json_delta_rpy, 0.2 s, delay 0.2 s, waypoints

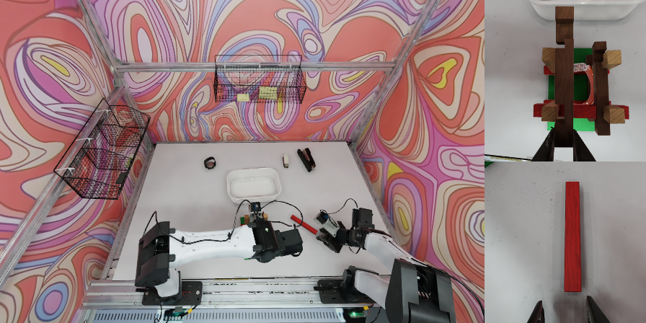R 200 -256 28, 38 51 -77, 78 -62 -2, 34. L 150 19 162, 54 6 -84, 9 -100 -2, 15. Camera -121 64 885, 64 0 -77, -1 -100 0

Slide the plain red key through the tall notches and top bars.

{"right": {"position": {"x": 10.6, "y": 3.0, "z": -5.1}, "rotation": {"roll": -0.3, "pitch": -0.9, "yaw": 0.0}}, "left": {"position": {"x": -3.0, "y": -7.0, "z": 6.4}, "rotation": {"roll": -2.4, "pitch": 4.0, "yaw": -0.2}, "grip": 0.00}}
